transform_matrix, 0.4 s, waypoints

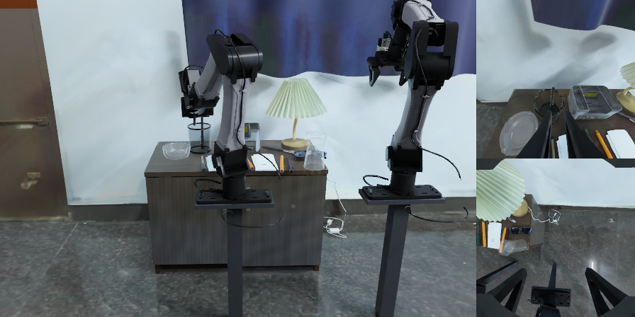R 251 -253 457, 46 3 -89, 5 -100 -1, 92. L 379 328 350, 94 -9 -32, -8 -99 7, 21. Camera -1026 257 691, 94 -4 -35, -4 -100 -1
right matrix: 0.888 0.048 0.457 0.251 0.036 -0.999 0.035 -0.253 0.458 -0.015 -0.889 0.457; gripper: 0.092
left matrix: 0.327 -0.077 0.942 0.379 0.039 -0.995 -0.095 0.328 0.944 0.068 -0.322 0.350; gripper: 0.021

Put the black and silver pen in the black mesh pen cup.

right matrix: 0.683 0.360 0.635 0.203 0.234 -0.932 0.278 -0.134 0.692 -0.041 -0.721 0.360
left matrix: 0.792 0.039 0.609 0.311 0.062 -0.998 -0.016 0.326 0.607 0.051 -0.793 0.276
